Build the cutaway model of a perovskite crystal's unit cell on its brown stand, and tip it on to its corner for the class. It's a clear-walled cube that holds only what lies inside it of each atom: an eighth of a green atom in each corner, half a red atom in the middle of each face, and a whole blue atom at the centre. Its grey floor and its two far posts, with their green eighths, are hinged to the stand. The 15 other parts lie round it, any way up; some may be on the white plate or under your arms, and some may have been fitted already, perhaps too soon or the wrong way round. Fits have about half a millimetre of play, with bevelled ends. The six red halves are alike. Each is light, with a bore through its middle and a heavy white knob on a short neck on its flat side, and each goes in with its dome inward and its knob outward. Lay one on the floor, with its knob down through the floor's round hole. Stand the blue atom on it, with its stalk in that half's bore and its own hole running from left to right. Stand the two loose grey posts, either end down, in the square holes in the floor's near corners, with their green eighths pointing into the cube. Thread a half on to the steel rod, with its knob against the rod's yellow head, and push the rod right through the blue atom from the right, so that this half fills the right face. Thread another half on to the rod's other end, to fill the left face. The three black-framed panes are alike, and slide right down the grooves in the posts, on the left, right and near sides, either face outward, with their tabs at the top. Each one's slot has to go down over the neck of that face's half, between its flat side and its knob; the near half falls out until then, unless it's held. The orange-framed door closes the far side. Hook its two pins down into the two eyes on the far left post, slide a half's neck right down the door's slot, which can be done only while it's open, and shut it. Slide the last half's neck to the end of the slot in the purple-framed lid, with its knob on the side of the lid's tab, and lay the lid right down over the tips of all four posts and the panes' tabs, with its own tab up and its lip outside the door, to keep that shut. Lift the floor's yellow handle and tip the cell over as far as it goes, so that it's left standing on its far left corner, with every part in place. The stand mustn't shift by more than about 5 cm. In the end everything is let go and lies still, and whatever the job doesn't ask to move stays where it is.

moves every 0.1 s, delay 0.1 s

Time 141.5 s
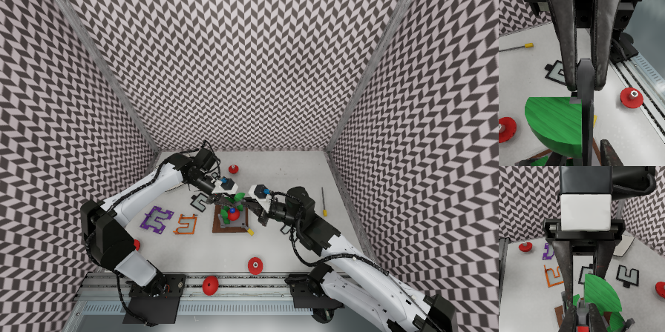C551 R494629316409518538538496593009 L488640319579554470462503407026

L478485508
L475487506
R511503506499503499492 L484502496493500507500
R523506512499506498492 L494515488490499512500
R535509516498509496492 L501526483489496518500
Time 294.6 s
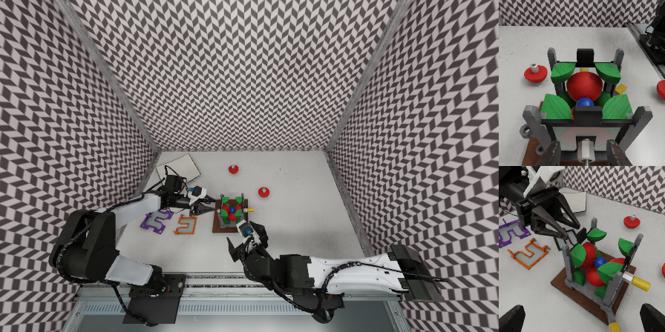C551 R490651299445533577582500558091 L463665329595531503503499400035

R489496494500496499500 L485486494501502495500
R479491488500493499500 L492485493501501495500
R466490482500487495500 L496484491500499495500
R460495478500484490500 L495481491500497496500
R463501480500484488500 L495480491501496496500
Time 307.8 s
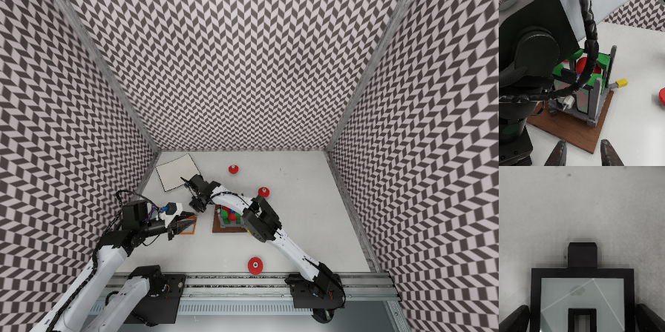C551 R434699352456586527552500585083 L447656312585534540543500410026

R508442500505502503490 L501498502499500500500
R505430508511503507490 L502497502
R504419514516504510490 L503496503497500500500
R501427513515503510490 L503495502
R500426516517503511490 L503492504498499500500
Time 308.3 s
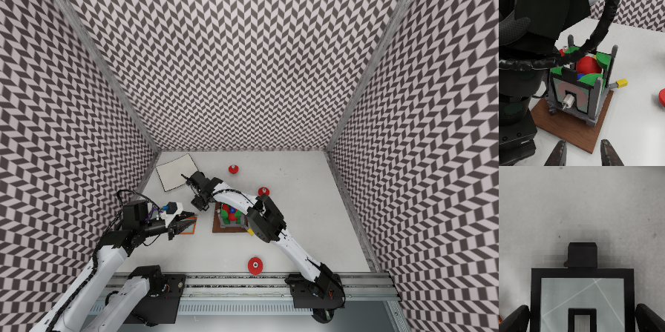C551 R439689352459586531554496584083 L447657312585535540543497410026

R501426516518503511490 L503490505498499500500
R502435513516503510490 L503489505
R504427514518503511490 L503487506499499500500
R505420514520504513490 L503488506498498500500
R504429512517503511490 L503489505
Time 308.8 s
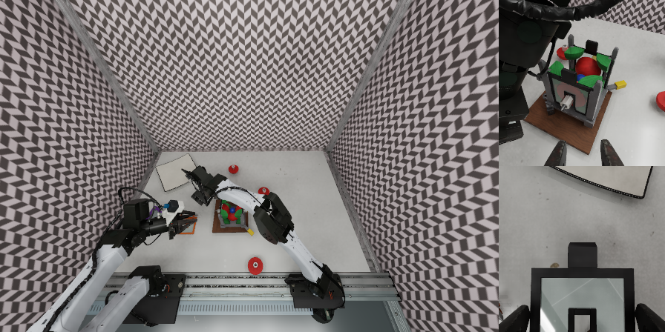C551 R442678356457580542557488581083 L448655312584537540545494411026

R504424512518503513490 L502488506498499500500
R502432511516503512490 L502489506
R508430509517503512490 L503486506498499499500
R512423508519504513490 L505487505496499499500
R517417507520504513490 L505485505496498499500
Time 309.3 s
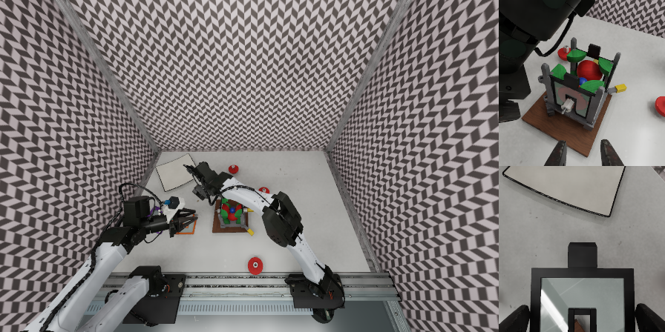C551 R446668358456573552560482578083 L449653314584538540546490412026

R511423507518503513490 L504487505497499500500
R504433506515502513490 L502491503
R508436504516502513490 L503490503497499500500
R515436500517503512490 L505487503495498499500
R522427499519504513490 L506483505494498499500
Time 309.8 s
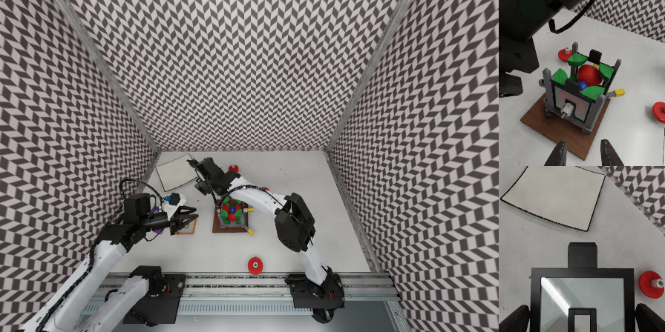C551 R451658359454566559562476575083 L450651315583539539547486413026

R515425502518503514490 L504486504496498499500
R508430504516503514490 L502490503497498500500
R511433501517502515490 L504490503495497500500
R519436496518502515490 L506485504494497499500
R527429493520503516490 L508479505493496498500
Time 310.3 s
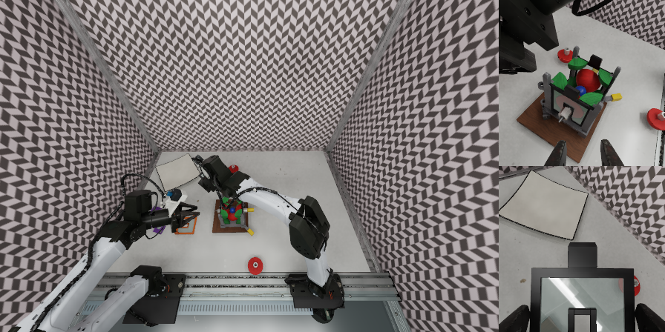C551 R457648358452557567565472571083 L452648316583540539550480415026

R519427497519503516490 L505483505495497499500
R510429499518502516490 L503489503496497499500
R519428491521501518490 L506481504493496498500
R534429480524501520490 L512470505491494497500
R531434481521501519490 L511471505493495497500
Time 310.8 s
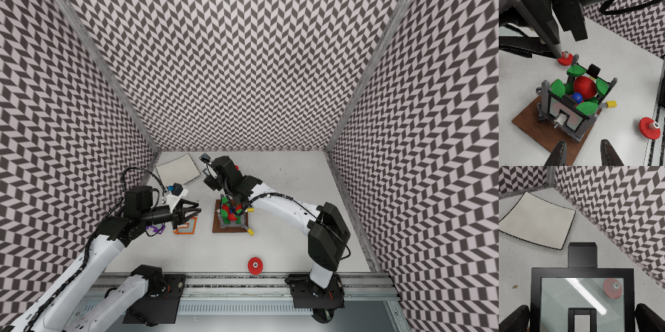C551 R466639355448544573568469567083 L455642317582541539552473419026

R517430491519502518490 L505481504496496498500
R511430488521500521490 L505483505493495498500
R517441477521498521490 L510474505492494497500
R521445470520496521490 L513467506493494496500
R520444464521494523490 L515465505495494495500
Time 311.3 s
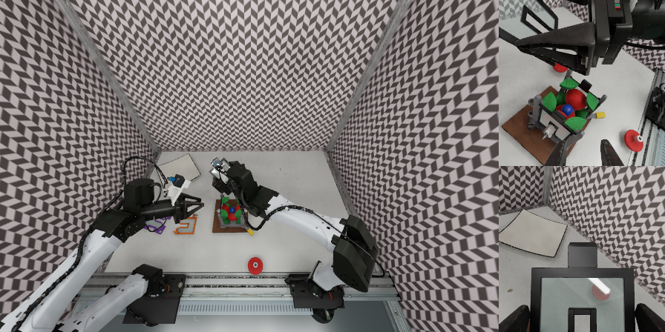C551 R473632351445530578571468563083 L459635318582541540554465423026

R517447460521492524490 L516468505494494494500
R514457458519491522490 L516471505494495495500
R511468459516490519490 L516475506496495495500
R510474460514490517490 L516480507497496496500
R512482459513489516490 L517484507497497496500
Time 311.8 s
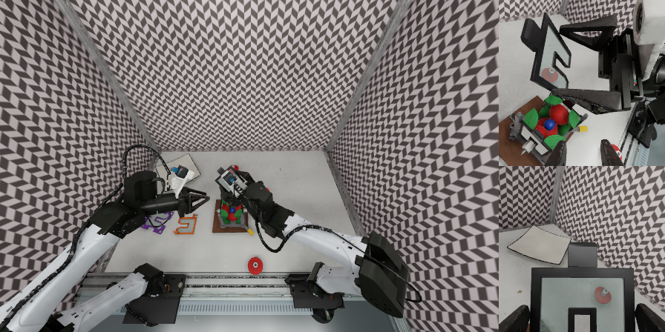C551 R480632338436514575570470565083 L466627318583540539555455430026

R510479465512491515490 L514483508500497496500
R509478470511492514490 L511484508502497496500
R508475475510493513490 L509484507504498496500
R508478476509494512490 L509486507504499497500
R507478478508495511490 L509488507504499497500
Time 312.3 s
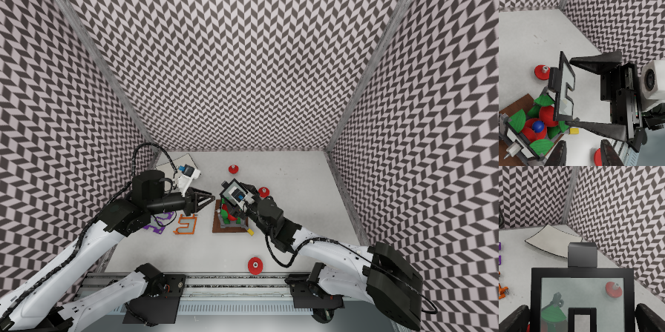C551 R484639330430511571566470569083 L470627319583541538555450433026

R506478481508495511490 L508489507504499498500
R505476483508495511490 L506489506504499498500
R505476484508496511490 L506489506504500498500
R505475485508496511490 L506489505504500498500
R505475486508497511490 L506489505504500498500
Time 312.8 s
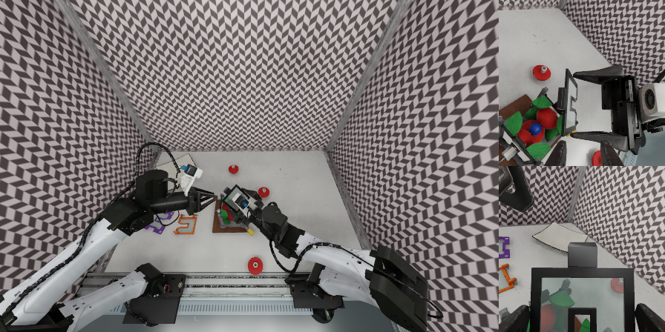C551 R486643326428511569564470571083 L471627319583541538556449434026

R504474486508497510490 L506489504505500498500
R503473487507497510490 L505489505505500498500
R502472488507497510490 L504489505505500498500
R502472489507497510490 L503490505505500498500
R502473489507497510490 L503490504505500498500
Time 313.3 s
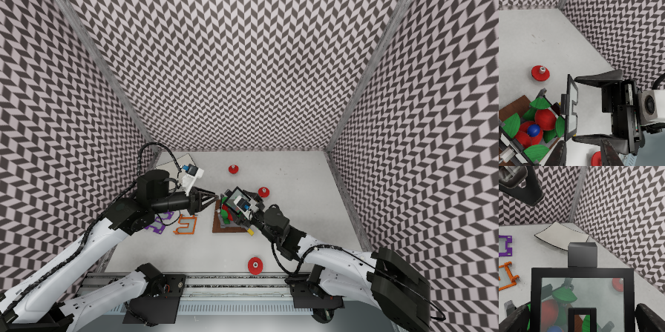C551 R487644325427510568563470572083 L472627319583541538555449434026

R502473490507497510490 L503490504504500498500
R502472490507498510490 L503492504504500499500
R502471491507498510490 L502493503
R501473492507498509490 L501494502
R501480496505499507490 L500494501
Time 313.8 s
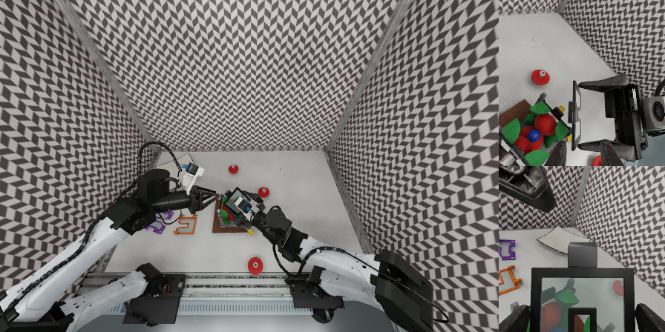C551 R487641323426506567563471572083 L473626320583539539555450433026

R500490498503500504490 L500494500
R500496499 L500496500
L500498499
hold
hold
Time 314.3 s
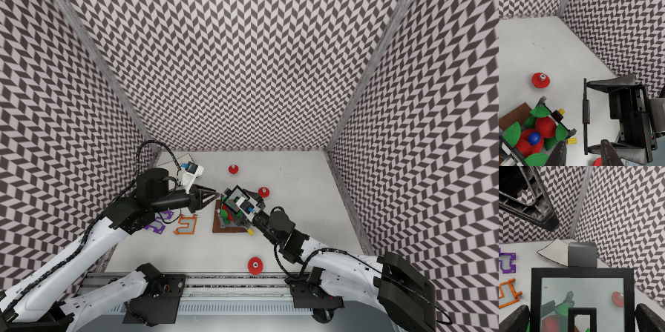C551 R487636322425499566564471572083 L473625321584538540555451432026

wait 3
L504499503501499499500
L509499507502499498500
L513501508
L515506509
L514509509
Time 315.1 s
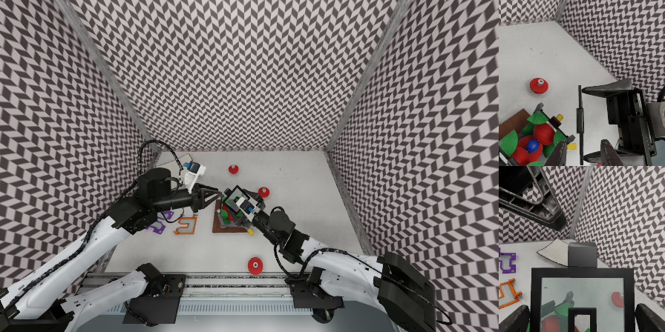C551 R487636322425499566564471572083 L476624321584536540554453430026

L512510509
L507509507497498500500
L506510506497498500500
L506510505497499500500
L506509505
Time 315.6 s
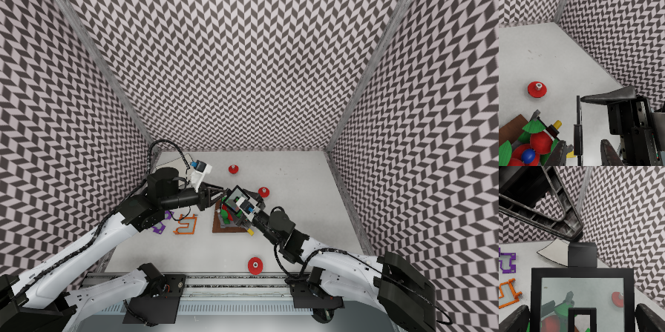C551 R487636322425499566564471572083 L480625323584536540554453430026

L507511505497499500500
L507511504497499501500
L506511503497499501500
L503510503497499500500
L501507503
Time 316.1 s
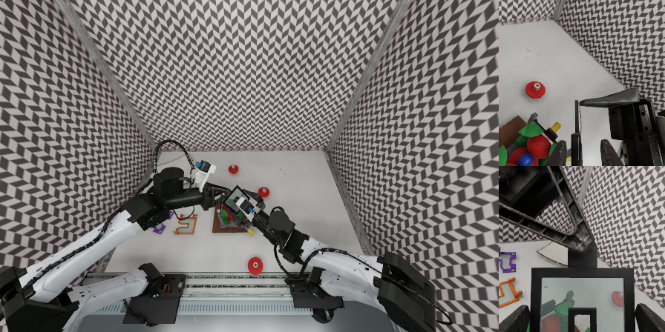C551 R487637322425500566564471572083 L482627324584537540554453430026

L500507502
L500508501497499500500
L500509501497499501500
L500509501497499501500
L500508501
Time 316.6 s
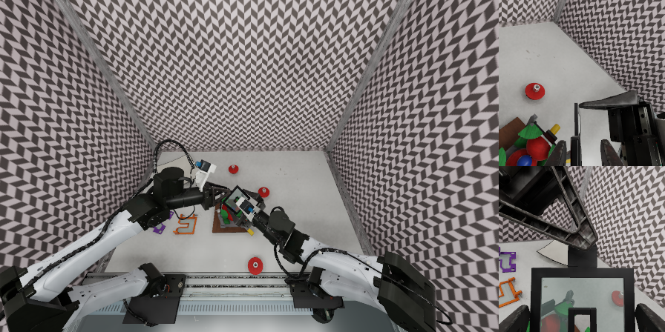C551 R487637322425500566564471572083 L482626324584536540554452430026

L500507500
L500504500
hold
hold
hold
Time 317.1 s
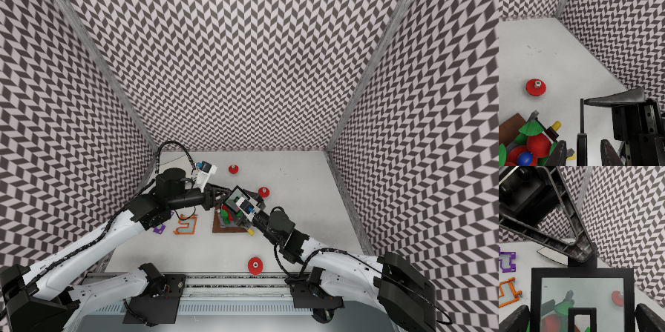C551 R487637322425500566564471572083 L482628325584537540554451432026

hold
L500499500500500500474
L500499500500501500474
L500499500500501500491
L500499499500501500493
L500499499500501500493
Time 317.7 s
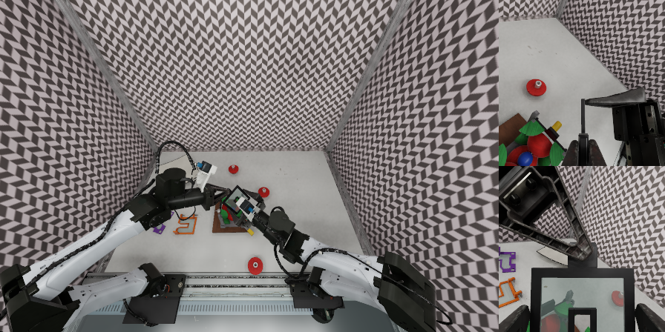C551 R487637322425500566564471572083 L482628325584538540555451432007

L500499499500501500493
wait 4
R500500500500499500514
R500500500500499500510
R499500500500499500508
hold
L499498501
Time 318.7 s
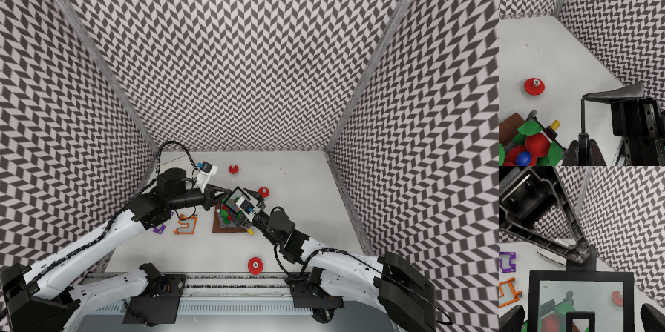C551 R487637322425500566564471571092 L483629324584538539554451431007

L499498501
L499498501
L500497501
L500497501
L500498501
hold
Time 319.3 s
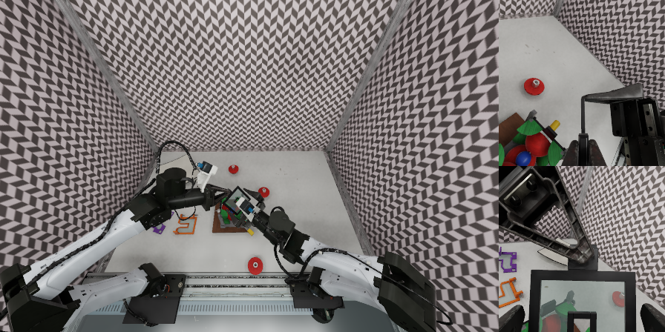C551 R487637322425500566563471572092 L483628324584538539553451431007

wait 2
R506500495
R511500491
R515501488
R513505491
R510511493498501498500
R508514493497501497500
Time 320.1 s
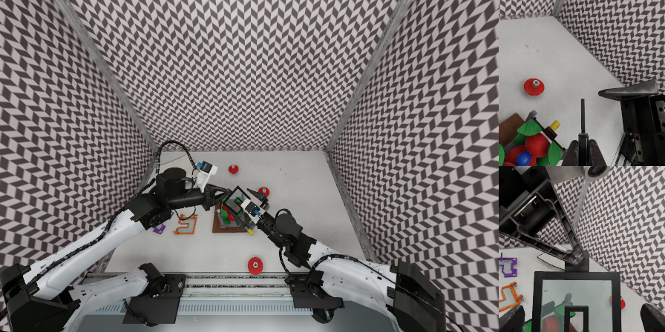C551 R490633319425496566564472571092 L483628324584538539553451431007

R508515492497501496500
R509511492498501497500
R510510493498501497500
R510513494498501497500
R508513495497501497500
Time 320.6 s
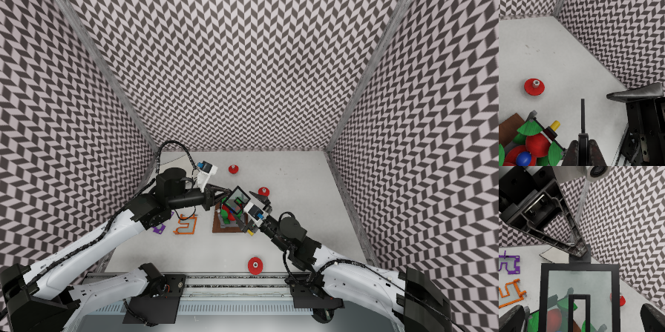C551 R493633316424496565564472572092 L483628324584538539554451431007

R505513497497501497500
R503513498497501497500
R502513499498501497500
R502512499498501497500
R502511499498501497500
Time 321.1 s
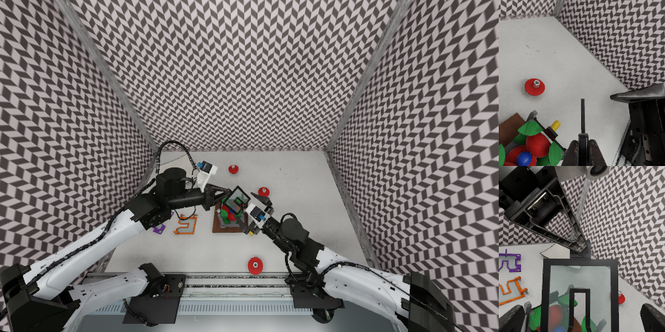C551 R494635316424497565563471572092 L483628324584538539554451431007

R502509499
R502505500
R501502500
hold
hold
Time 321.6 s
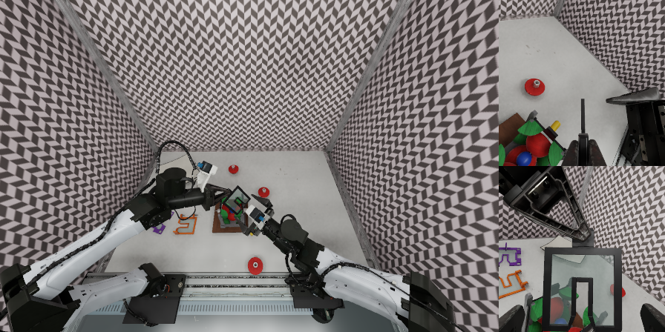C551 R494637315425500566563471572092 L483628324584538539554451431007

hold
hold
R500506496495499496460
R500514492490497492460
R502519487484496488466
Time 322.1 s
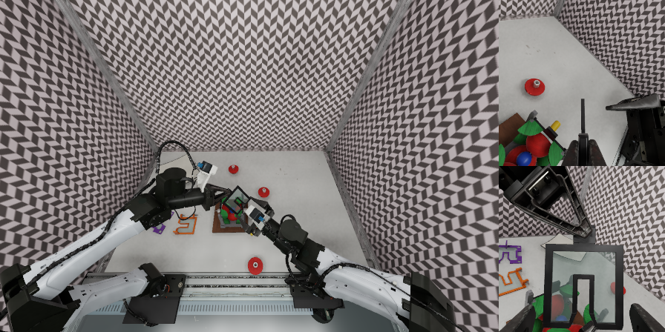C551 R495639314424505565562471573053 L483628324584538539554451431007

R503519484480496486487
R505521480477495485493
R507527477475496483500
R510531474473496481500
R512530472473496480500
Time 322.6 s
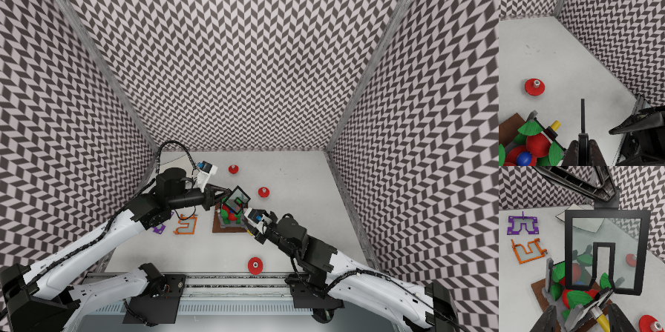C551 R497646308426533558554479581041 L483628324584538539554451431007

R515526471473497480500
R517524471473498480500
R517523470473499479500
R519523470473499479500
R520521470474500479500
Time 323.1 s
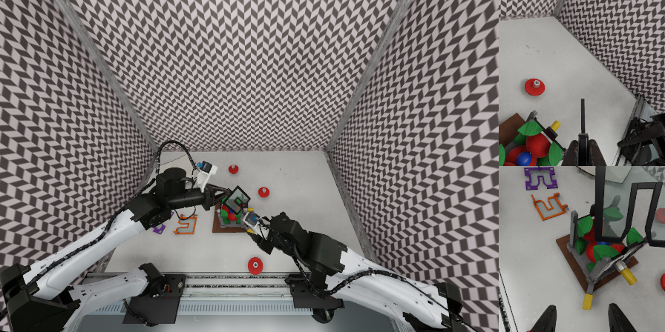C551 R501650299434560545549489587041 L483628324584538539554451431007

R521519471475501479500
R520516471476502479500
R519512472477503479500
R519510473478503478500
R520510474478504478500
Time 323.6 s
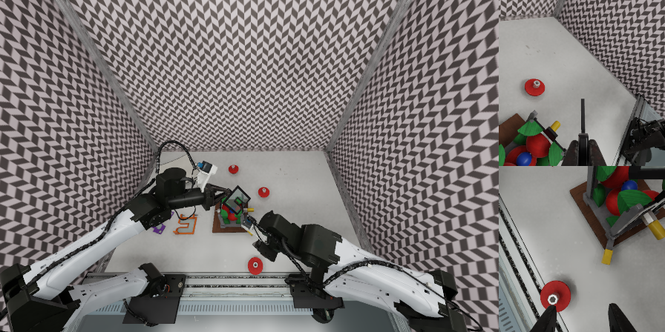C551 R507655290455586525549501587041 L483628324584538539554451431007

R519509475479505477500
R518508476480505477500
R514508477480505477500
R513508478481506477500
R508511481482506477500
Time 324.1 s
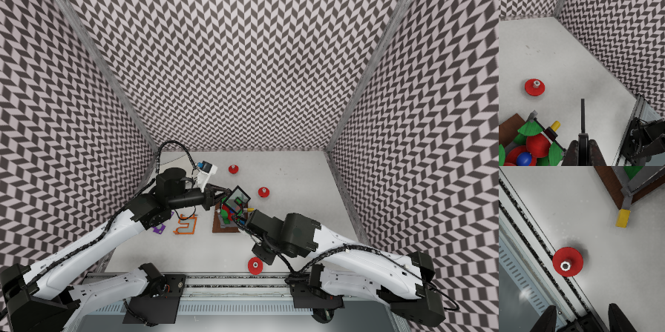C551 R509658285479597508554505584041 L483628324584538539554451431007

R504513482483506477500
R497522485484506477500
R494526487485506478500
R497521489488505483500
R500519490490505486500
